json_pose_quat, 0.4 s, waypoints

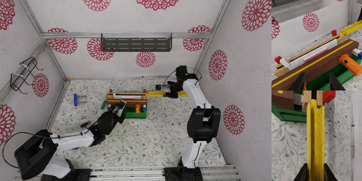R 432 -241 183, 32 41 -85, 94 -2 34, 29. L 334 27 193, 89 -40 -20, -45 -85 -28, 45. Camera -117 -51 881, 64 0 -77, -1 -100 -1
{"right": {"position": [0.432, -0.241, 0.183], "rotation": [0.028, -0.660, -0.701, -0.269], "gripper": 0.029}, "left": {"position": [0.334, 0.027, 0.193], "rotation": [0.042, 0.725, -0.271, 0.632], "gripper": 0.045}}

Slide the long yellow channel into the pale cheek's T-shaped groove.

{"right": {"position": [0.431, -0.226, 0.180], "rotation": [0.039, -0.660, -0.696, -0.278], "gripper": 0.000}, "left": {"position": [0.334, 0.027, 0.192], "rotation": [0.042, 0.726, -0.271, 0.631], "gripper": 0.046}}
